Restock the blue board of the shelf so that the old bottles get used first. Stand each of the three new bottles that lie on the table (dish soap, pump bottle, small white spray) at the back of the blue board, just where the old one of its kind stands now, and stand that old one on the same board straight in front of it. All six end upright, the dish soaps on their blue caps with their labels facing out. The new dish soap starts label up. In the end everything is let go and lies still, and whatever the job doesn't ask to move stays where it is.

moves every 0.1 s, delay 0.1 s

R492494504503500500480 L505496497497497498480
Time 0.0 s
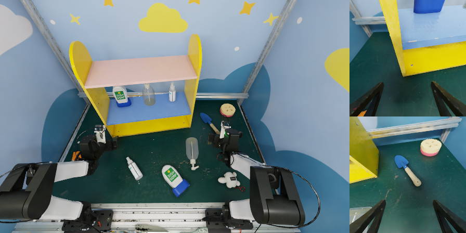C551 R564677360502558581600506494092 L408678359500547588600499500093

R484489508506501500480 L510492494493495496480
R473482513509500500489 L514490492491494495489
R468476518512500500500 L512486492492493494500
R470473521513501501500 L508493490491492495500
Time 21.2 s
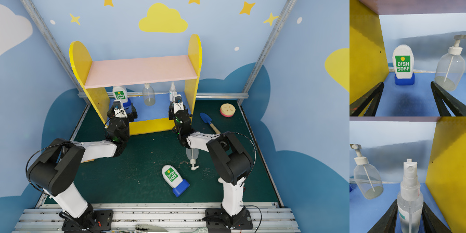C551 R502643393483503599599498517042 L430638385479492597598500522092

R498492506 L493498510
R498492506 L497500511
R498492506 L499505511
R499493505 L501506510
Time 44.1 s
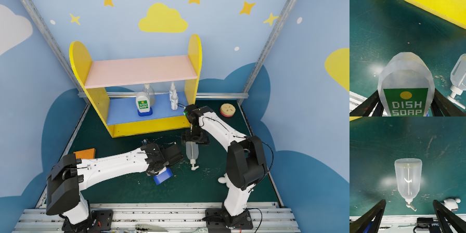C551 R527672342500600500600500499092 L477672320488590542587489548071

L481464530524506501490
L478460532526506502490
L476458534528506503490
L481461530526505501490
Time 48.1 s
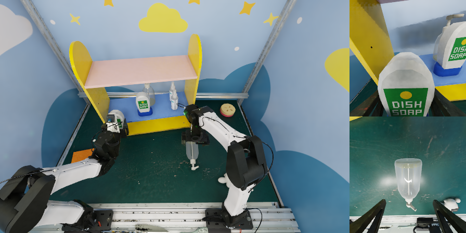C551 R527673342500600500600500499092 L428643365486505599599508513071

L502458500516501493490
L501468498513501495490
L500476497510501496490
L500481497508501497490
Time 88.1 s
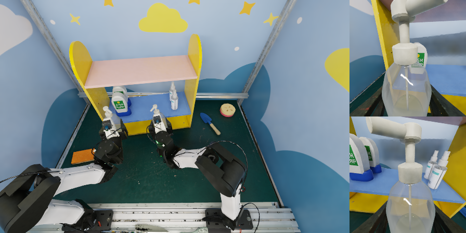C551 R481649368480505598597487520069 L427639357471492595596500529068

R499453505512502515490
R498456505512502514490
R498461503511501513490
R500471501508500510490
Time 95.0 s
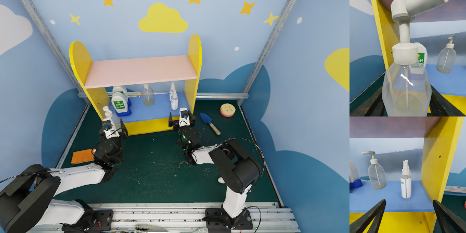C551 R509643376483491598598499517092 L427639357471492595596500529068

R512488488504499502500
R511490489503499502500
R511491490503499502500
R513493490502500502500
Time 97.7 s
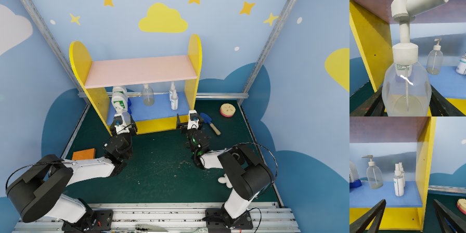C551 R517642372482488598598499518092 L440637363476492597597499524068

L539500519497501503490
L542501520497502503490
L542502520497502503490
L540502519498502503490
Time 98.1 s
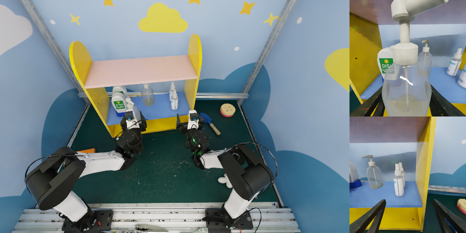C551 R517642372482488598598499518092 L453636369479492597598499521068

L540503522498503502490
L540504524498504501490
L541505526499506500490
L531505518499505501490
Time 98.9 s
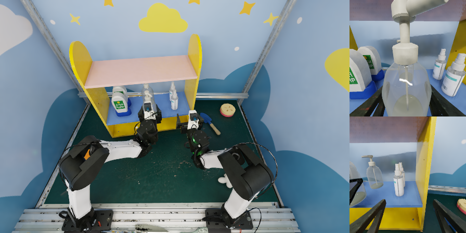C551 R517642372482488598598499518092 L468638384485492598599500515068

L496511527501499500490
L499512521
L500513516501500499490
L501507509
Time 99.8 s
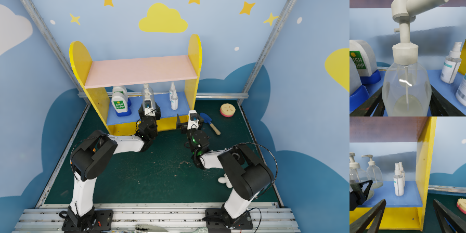C551 R517642372482488598598499518092 L466643391483492598598500517068

L502502504
L501502502
L501502501499500501525
L500502501499500501525
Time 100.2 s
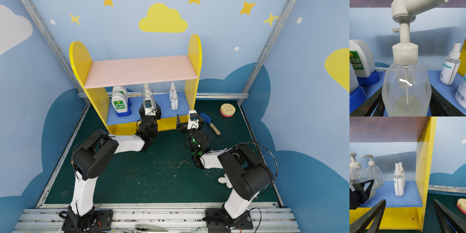C551 R517642372482488598598499518092 L466643392483491598599499517070

L500503501499500501522
L500503500
L501502492499499500500
L502500484499498500500
L502500478
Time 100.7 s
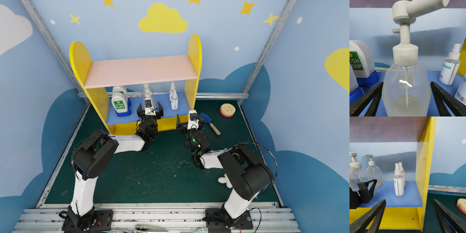C551 R517642372482488598598499518092 L466643392483491598599499517092

L501499473499497502500
L502493470
L500485470
L498480473503498498500
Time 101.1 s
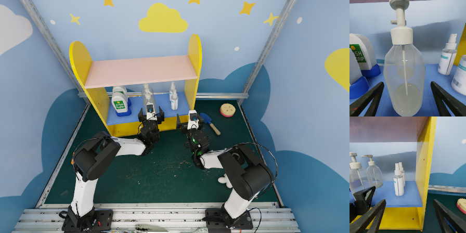C551 R517642372482488598598499518092 L468648386483494598599503517092

L497481476503498498500
L496484479502498498500
L497487481
L498489482
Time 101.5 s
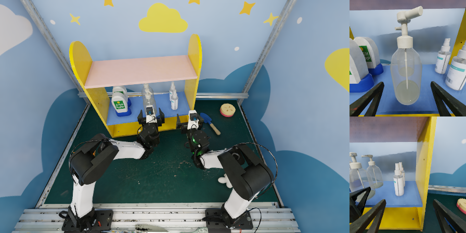C551 R517642372482488598598499518092 L468646382483493598599501517092

L499489482
L499490482501499499500
L498489484
L497488487
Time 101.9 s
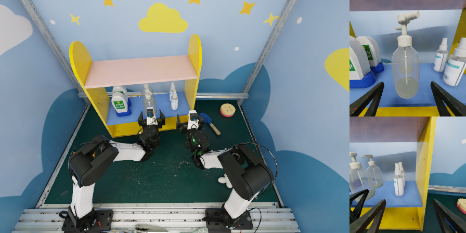C551 R517642372482488598598499518092 L469646379483493598599501517092

L496488490
L496489490
L497489490
L497490492
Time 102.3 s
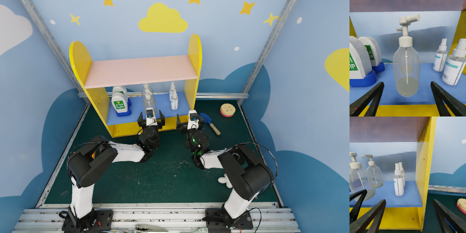C551 R517642372482488598598499518092 L469645378483492598598500517092

L499493496
L499499498
L499504500
L500504500
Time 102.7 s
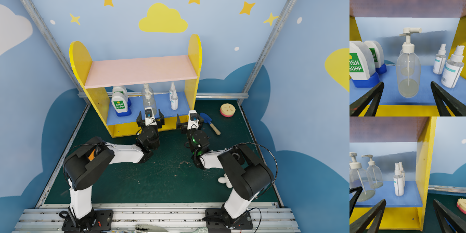C551 R517642372482488598598499518092 L468642376482491598598499518092

L501503500
L501502501
hold
hold
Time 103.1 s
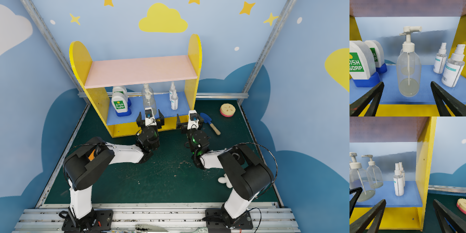C551 R517642372482488598598499518092 L468642376482492598598499518092

hold
hold
hold
hold
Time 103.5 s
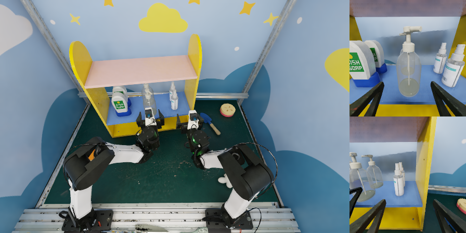C551 R517642372482488598598499518092 L468642376482492598598499518092

hold
hold
hold
hold
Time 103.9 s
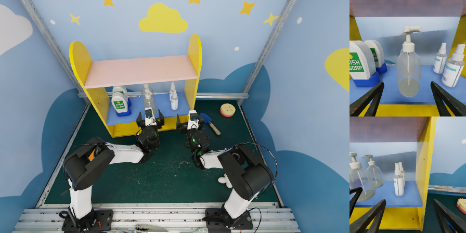C551 R517642372482488598598499518092 L468642376482492598598499518092

done
